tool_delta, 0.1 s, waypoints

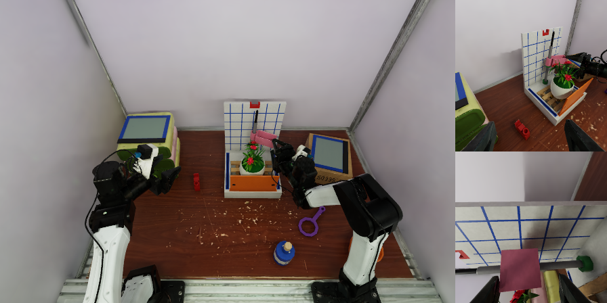R 176 708 597, -35 6 94, 2 100 -6, 59. L -189 577 423, 59 21 78, 80 0 -60, 72. Camera 883, -1 78 63, 100 1 0

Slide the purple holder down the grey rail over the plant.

R523512461476504485499 L500500500500499500500
